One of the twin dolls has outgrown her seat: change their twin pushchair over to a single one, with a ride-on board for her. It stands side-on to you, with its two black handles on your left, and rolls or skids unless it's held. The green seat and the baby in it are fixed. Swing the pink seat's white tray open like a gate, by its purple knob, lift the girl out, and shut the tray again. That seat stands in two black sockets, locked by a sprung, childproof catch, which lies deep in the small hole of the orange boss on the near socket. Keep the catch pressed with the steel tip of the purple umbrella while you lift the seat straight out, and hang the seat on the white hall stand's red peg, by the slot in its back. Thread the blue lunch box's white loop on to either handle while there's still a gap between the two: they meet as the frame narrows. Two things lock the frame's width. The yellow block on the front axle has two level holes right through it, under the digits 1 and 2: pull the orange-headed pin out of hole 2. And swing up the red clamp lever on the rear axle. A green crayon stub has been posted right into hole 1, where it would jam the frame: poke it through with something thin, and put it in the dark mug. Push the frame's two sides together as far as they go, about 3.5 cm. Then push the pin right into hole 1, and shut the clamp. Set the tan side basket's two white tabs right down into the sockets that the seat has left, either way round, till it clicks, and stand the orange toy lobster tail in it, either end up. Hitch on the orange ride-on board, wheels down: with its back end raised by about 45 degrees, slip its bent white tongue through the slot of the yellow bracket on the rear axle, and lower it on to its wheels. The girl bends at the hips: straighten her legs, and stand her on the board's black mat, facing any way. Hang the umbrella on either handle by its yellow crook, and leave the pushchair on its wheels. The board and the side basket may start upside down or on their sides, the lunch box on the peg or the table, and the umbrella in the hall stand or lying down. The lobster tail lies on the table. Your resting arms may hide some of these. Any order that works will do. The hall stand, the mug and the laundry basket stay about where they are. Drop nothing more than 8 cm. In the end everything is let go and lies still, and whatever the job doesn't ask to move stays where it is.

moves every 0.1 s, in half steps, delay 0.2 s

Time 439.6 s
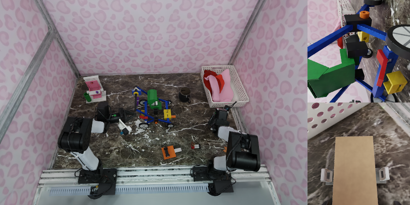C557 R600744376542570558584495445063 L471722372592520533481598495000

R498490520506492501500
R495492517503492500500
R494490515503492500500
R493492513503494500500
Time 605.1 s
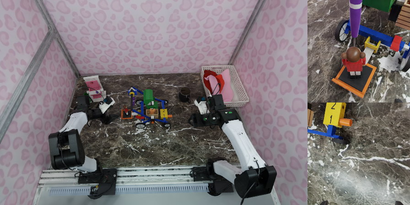C557 R548708357464585538593527526067 L439720379567557547557501418074

L503474500507504497500
L503474500507504497500
L503472500507502497500
L502474499507502497500
L502474499507502497500
L502474499507502497500
L503474497507502497500
L503474497507502497500
L502476499506502495500
L502482499505502496500
L502484499505502496500
L503486500
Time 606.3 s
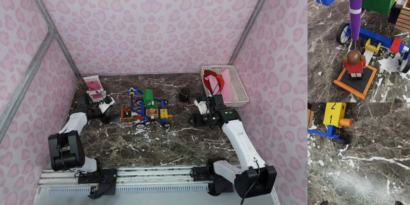C557 R548708357464585538593527526067 L439718379567556548557503418074

L502486499
L503486500
L502486499
L502486499
L503486500
L502486499
L502486499
L502486499
L502486499
L502486499
L502486499
L503490500
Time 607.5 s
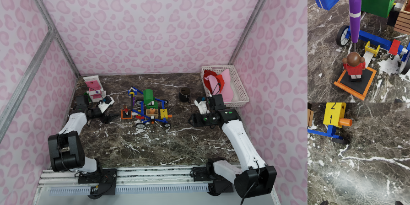C557 R548708357464585538593527526067 L439717379568554549556503417074

done
